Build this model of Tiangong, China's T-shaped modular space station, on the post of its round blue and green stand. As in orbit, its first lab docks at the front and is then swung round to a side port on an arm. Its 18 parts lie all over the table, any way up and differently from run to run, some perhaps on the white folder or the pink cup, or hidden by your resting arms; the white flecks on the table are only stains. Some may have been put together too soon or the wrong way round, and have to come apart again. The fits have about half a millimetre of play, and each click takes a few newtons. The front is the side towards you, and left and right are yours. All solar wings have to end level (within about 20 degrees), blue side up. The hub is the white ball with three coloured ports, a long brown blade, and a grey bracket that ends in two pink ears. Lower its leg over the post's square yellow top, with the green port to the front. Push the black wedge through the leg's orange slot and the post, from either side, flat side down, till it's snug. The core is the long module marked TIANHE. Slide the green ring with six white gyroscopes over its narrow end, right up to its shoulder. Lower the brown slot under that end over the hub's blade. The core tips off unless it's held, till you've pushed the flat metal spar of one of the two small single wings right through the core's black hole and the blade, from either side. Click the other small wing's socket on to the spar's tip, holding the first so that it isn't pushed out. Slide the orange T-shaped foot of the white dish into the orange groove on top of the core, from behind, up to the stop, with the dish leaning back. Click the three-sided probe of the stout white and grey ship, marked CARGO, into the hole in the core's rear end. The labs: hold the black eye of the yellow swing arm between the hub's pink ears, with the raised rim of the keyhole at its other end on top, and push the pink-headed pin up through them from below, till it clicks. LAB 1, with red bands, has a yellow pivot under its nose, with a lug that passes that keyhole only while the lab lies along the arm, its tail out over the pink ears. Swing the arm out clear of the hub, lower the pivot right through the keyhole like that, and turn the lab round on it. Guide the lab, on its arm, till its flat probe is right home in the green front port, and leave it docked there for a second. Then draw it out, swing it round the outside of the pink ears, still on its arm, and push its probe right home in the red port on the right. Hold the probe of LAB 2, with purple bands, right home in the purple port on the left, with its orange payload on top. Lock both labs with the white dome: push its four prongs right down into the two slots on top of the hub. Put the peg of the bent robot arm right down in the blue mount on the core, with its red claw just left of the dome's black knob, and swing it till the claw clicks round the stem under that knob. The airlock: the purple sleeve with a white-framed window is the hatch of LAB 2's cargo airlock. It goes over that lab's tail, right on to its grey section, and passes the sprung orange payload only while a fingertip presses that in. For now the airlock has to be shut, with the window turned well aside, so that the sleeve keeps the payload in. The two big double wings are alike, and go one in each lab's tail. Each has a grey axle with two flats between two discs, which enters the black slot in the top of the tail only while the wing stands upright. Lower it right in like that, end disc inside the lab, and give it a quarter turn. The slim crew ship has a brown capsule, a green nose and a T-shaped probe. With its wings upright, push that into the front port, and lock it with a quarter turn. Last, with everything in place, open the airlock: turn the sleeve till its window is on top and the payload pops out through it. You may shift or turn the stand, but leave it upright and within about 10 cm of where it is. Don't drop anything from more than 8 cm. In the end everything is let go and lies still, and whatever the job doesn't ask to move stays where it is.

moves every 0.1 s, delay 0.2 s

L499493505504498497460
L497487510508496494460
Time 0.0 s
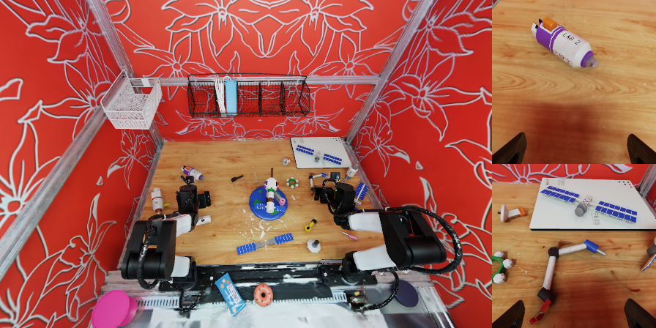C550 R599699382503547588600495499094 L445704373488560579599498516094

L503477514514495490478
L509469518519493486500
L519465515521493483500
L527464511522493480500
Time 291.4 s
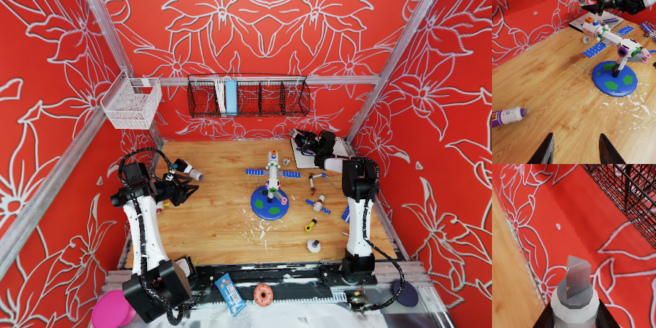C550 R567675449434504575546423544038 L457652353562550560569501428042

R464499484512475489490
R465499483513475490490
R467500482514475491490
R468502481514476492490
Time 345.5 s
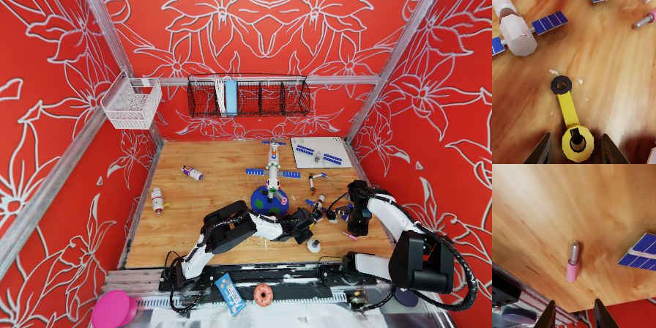C550 R618703329523597490540500591037 L572714336563572529543499410047

L502496499
L501498499
L501498499
hold
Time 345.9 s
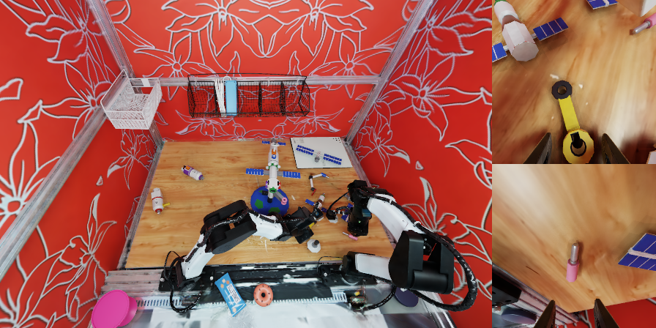C550 R618703329523597490540500591037 L573714336564571529543499409047

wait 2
L500499499500500500460
L500499499500500500460
L500499499500500500473
L500499499500500500476
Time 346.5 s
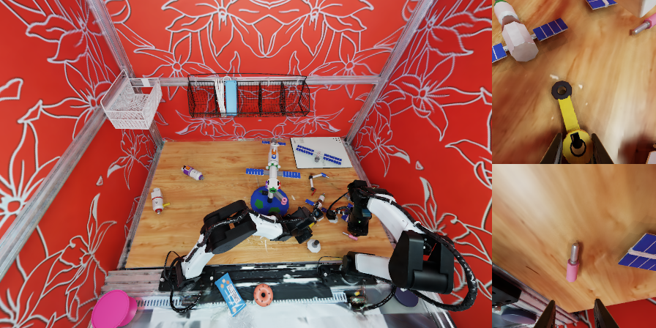C550 R618703329523597490540500591037 L573713336564571529542499409026

L500499499500500500476
L500499500500500500476
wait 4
R500505499500502500500
R500511499500505501500
R501517497500507501500
R502522495499508501500
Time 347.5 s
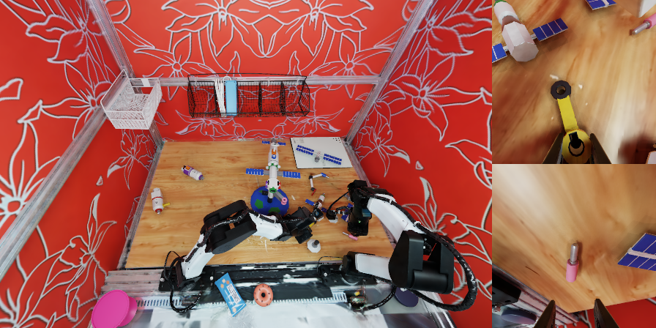C550 R618704329524597490541499591037 L573713336564571529542499409024

R501517496499506500500
R502515498500504500500
R502514498
R502515496
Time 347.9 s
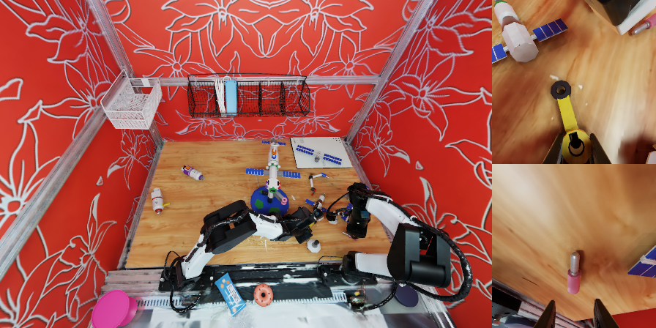C550 R619708328523597487546501589037 L573713336564571529542499409024

R500512496
R501510498
R502510498
R502511496499500499500
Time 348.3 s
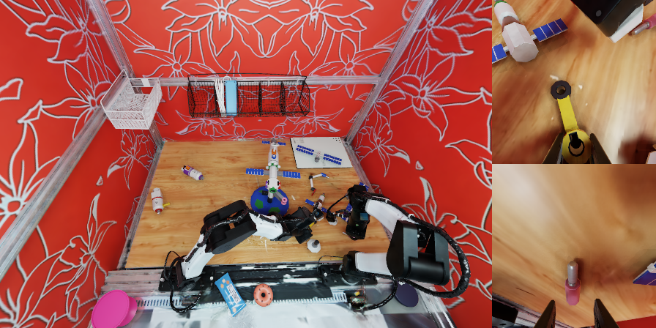C550 R620712328523597488548500588037 L573713336564571529542499409024

R502512495
R501510495
R501507496
R500504497
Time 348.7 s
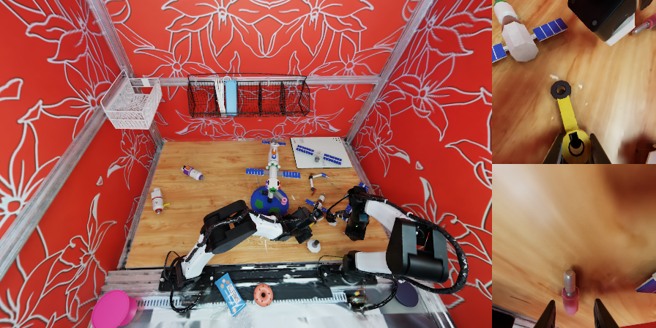C550 R620714328523597488549499587037 L573713336564571529542499409024

R500503496
R500503495
R499503495
R499503496
